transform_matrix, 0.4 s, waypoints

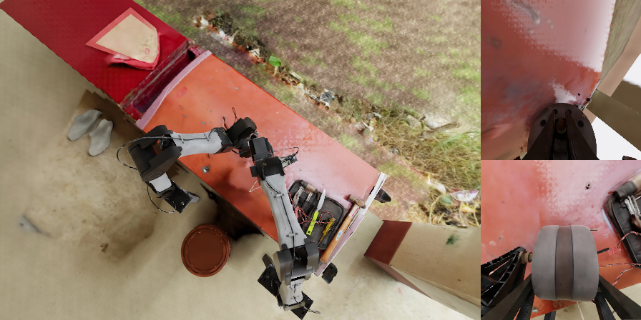R 322 31 96, 29 -4 -95, -48 -87 -11, 75. L 378 101 55, 41 -57 -71, 62 -40 67, 15. Camera 124 16 894, 19 15 -97, 63 -78 0
right matrix: 0.826 -0.481 0.295 0.322 -0.493 -0.869 -0.038 0.031 0.275 -0.114 -0.955 0.096; gripper: 0.075
left matrix: 0.668 0.623 0.407 0.378 0.718 -0.396 -0.573 0.101 -0.196 0.675 -0.712 0.055; gripper: 0.015

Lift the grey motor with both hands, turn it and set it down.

right matrix: 0.826 -0.481 0.294 0.321 -0.493 -0.869 -0.038 0.031 0.274 -0.114 -0.955 0.124; gripper: 0.034
left matrix: 0.669 0.623 0.405 0.378 0.716 -0.396 -0.574 0.100 -0.197 0.674 -0.711 0.084; gripper: 0.000
